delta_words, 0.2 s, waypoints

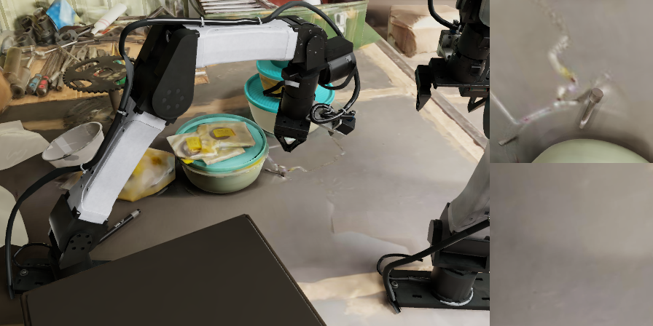R 373 445 787, 2 94 35, 100 0 -5, 91. L 89 538 818, -5 95 30, -21 28 -94, 44. Camera 643, 0 59 81, 100 0 0

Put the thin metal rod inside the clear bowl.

R right 0 tipaway 0 open 1 L left 10 down 75 away 10 tipnear 4 ccw 3 tipleft 8 open 1
